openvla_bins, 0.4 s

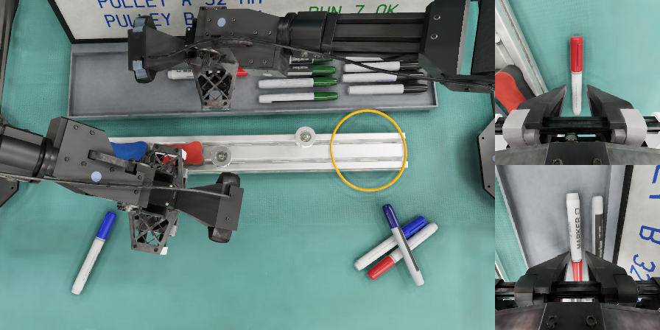R -53 -162 700, -5 -1 100, -2 -100 -1, 23. L -127 62 658, -1 19 98, -17 97 -19, 30. Camera 681, -1 -20 -98

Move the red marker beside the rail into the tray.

137 131 93 125 125 112 137 128 130 134 128 128 128 114
